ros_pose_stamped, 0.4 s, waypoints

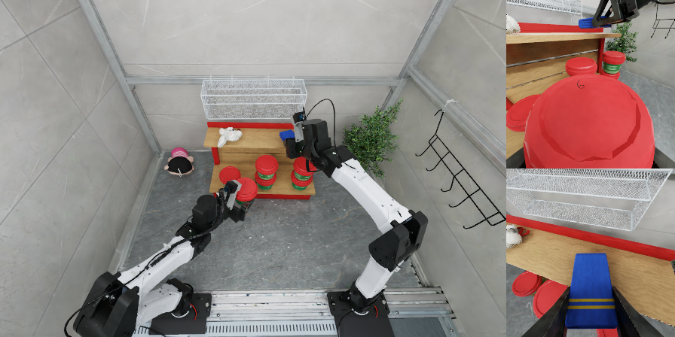R 474 -91 328, 83 24 -50, 28 -96 0, 50. L 310 90 218, 73 -65 -21, -67 -75 1, 77. Camera -118 64 879, 64 -1 -77, -1 -100 0
right_pose: {position: {x: 0.4737, y: -0.0908, z: 0.3282}, orientation: {x: -0.856, y: -0.124, z: -0.497, w: 0.070}}
right_gripper: {position: 0.0496}
left_pose: {position: {x: 0.3101, y: 0.0899, z: 0.2176}, orientation: {x: 0.727, y: -0.274, z: 0.588, w: 0.227}}
left_gripper: {position: 0.0767}

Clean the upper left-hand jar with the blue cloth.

right_pose: {position: {x: 0.4129, y: -0.0875, z: 0.3465}, orientation: {x: -0.843, y: -0.208, z: -0.482, w: 0.119}}
right_gripper: {position: 0.0069}
left_pose: {position: {x: 0.2825, y: 0.0460, z: 0.2491}, orientation: {x: 0.685, y: -0.296, z: 0.611, w: 0.264}}
left_gripper: {position: 0.0356}
